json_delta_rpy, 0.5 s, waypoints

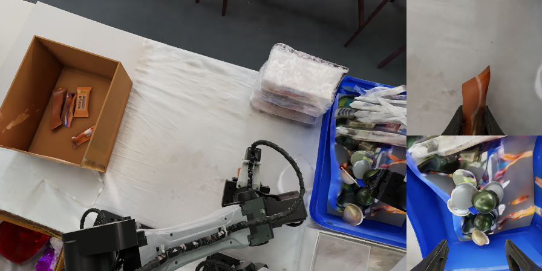R 308 -381 150, 25 -2 -97, -8 -100 0, 68. L 219 -77 74, 41 11 -90, 18 -98 -4, 24. Camera 150 3 775, 21 7 -97, 33 -95 0

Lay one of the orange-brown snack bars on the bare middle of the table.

{"right": {"position": {"x": -0.3, "y": -0.4, "z": 0.0}, "rotation": {"roll": 0.2, "pitch": -0.1, "yaw": 0.0}}, "left": {"position": {"x": 10.2, "y": -47.6, "z": -20.3}, "rotation": {"roll": -1.3, "pitch": -2.7, "yaw": -0.2}, "grip": 0.20}}
